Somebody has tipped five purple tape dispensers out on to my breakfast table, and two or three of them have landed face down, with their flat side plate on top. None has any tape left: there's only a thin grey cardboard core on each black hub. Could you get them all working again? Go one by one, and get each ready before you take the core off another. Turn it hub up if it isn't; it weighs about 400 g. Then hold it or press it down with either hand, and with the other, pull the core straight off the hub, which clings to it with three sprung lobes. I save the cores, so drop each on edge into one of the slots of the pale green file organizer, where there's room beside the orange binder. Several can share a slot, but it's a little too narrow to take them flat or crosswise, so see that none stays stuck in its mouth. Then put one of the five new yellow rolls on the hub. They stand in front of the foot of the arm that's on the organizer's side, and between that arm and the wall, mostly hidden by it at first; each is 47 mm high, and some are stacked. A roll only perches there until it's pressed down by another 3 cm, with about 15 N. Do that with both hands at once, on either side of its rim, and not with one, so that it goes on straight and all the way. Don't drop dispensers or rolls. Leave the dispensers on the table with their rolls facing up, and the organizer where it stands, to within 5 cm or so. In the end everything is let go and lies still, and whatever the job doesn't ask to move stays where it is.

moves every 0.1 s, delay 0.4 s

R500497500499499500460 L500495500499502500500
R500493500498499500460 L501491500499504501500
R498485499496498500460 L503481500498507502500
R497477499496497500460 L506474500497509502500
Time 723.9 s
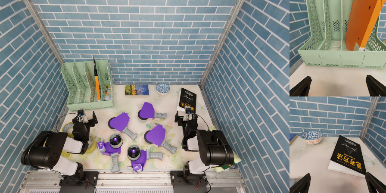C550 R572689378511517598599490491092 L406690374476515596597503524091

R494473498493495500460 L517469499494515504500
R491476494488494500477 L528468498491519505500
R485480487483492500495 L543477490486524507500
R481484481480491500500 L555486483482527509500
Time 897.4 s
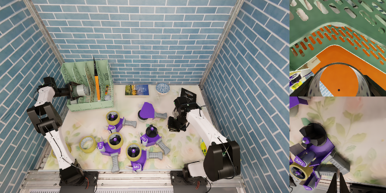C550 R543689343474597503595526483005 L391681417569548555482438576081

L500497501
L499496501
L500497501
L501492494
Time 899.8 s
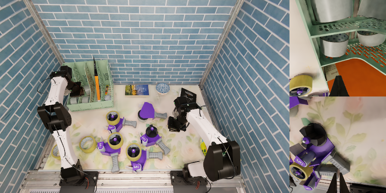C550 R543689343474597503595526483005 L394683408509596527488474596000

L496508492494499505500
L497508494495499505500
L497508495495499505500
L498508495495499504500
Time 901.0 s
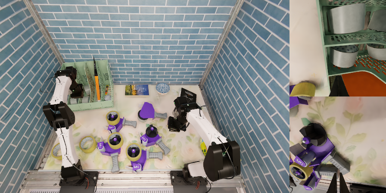C550 R543689343474597503595526483005 L392686405499599517486483597000

hold
hold
L501499501
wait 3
L501507500499500500500
L502515500497500499500
L502525499495500499500
L502533499494500499500
L502537500493500499500
L502537502494500499500
L501533503495500499500
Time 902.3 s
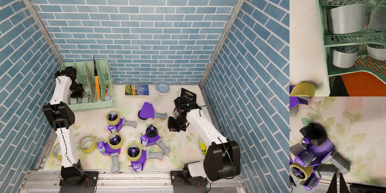C550 R543689343474597503595526483005 L392687405499599517486483598000

L502530502495500499500
L502524501495500499500
L501520504497500500500
L501516508
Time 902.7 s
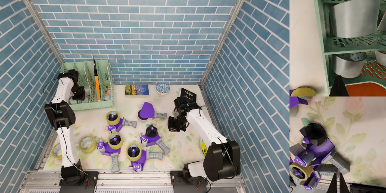C550 R543689343474597503595526483005 L392695405500599511486489598000

L500512510501500500500
L500513510501500500500
L501513509501500500500
L501513511502500500500
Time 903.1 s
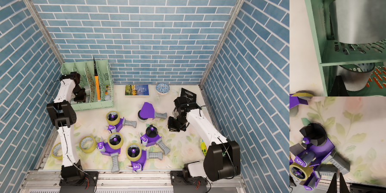C550 R543689343474597503595526483005 L391699406500600509486491599000

L500513513503500501500
L500514513
L500514511
L501514509
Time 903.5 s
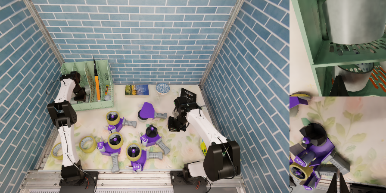C550 R543689343474597503595526483005 L391699407500599511486489598000

L501516506
L501516505
L501516505
L501515504
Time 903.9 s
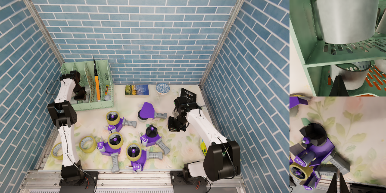C550 R543689343474597503595526483005 L391699409499599514486486598000

L501515503
L501516503
L501515502
L501515502
